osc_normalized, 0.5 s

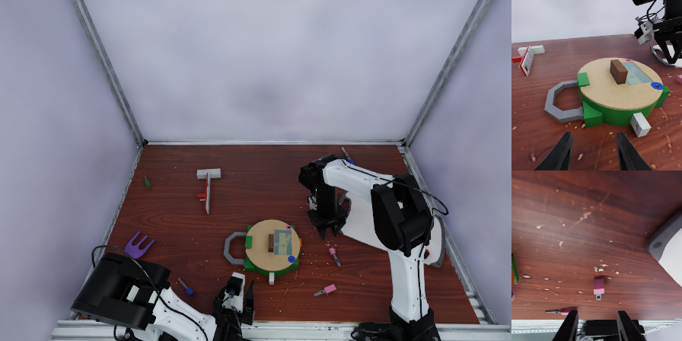R 278 -158 62, -30 -16 -94, 31 -95 7, 33. L 122 98 79, 94 -25 -24, -26 -97 1, 43. Camera -155 47 862, 66 2 -75, 1 -100 -2

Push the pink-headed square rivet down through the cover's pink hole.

[-0.004, -0.023, -0.061, 0.011, 0.066, 0.006, 0.30, 0.000, 0.000, 0.000, 0.000, 0.000, 0.000, 0.09]
